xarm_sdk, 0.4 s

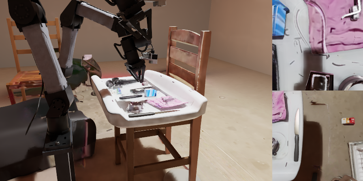R 272 -268 323, 48 0 -88, 0 -100 0, 92. L 354 20 112, 30 -2 -95, 10 -99 6, 25. Camera 56 -914 345, 27 92 -28, 96 -29 -1
right.set_servo_cartesian([272.4, -268.5, 323.1, -179.7, -28.9, -0.2])
right.set_gripper_position(850)
left.set_servo_cartesian([354.2, 19.8, 112.2, 176.6, -17.5, 6.5])
left.set_gripper_position(233)

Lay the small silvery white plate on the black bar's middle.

right.set_servo_cartesian([272.3, -268.4, 323.2, -179.7, -28.9, -0.2])
left.set_servo_cartesian([320.1, 74.6, 96.1, 179.4, -19.8, 4.0])
left.set_gripper_position(199)
